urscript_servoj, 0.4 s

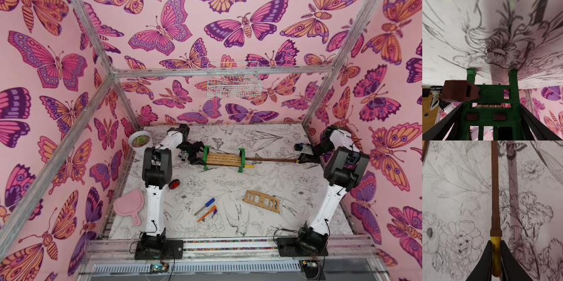R joints -26 131 111 -81 -26 -112, 396 -412 68, 4 47 -88, 99 -11 -1, 14. L joints -9 134 108 -61 46 -94, 433 111 65, -8 -71 -70, 99 -11 0, 80. Camera -125 71 887, 64 0 -77, -2 -100 -2
servoj([-0.4460, 2.2884, 1.9450, -1.4106, -0.4583, -1.9541]) # right
rq_move(216) # right
servoj([-0.1641, 2.3325, 1.8893, -1.0708, 0.7942, -1.6441]) # left
rq_move(35) # left

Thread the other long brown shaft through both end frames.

servoj([-0.4326, 2.2574, 1.9013, -1.3875, -0.4554, -1.9230]) # right
rq_move(255) # right
rq_move(147) # left
